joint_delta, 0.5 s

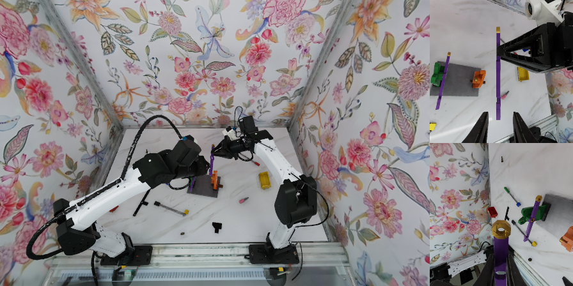R joints 16 99 89 -49 -53 35, 354 -64 258, 9 85 -52, -1 -52 -85, 14. L joints -55 88 93 -51 -9 -55, 258 -22 301, 52 -47 -71, -10 -86 50, 29. Camera -120 -61 901, 64 0 -77, -1 -100 0

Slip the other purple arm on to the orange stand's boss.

R499494505506491492486 L500500500500500500501
